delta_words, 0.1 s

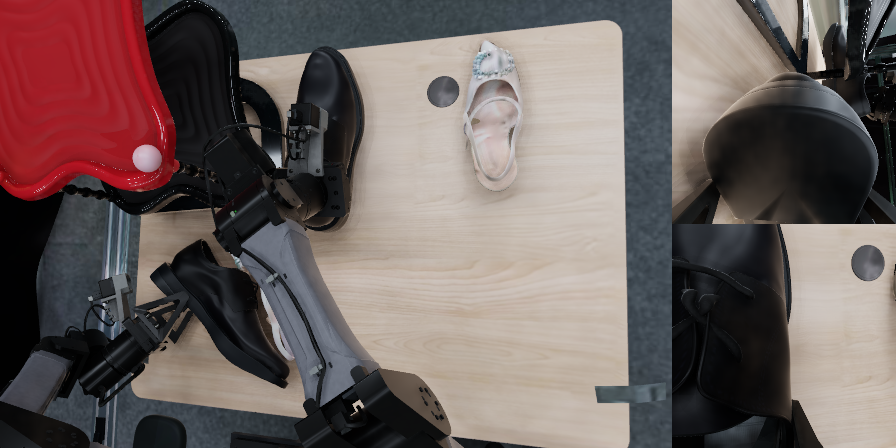R -276 766 149, 12 92 38, 99 -10 -7, 8. L -558 812 -32, 64 39 66, 43 -90 12, 92. Camera 867, -34 94 10, 94 34 0

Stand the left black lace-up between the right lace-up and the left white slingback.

R right 2 down 33 tipnear 2 tipright 4 close 8 L left 1 up 3 away 4 tipaway 1 ccw 1 tipleft 2 open 1
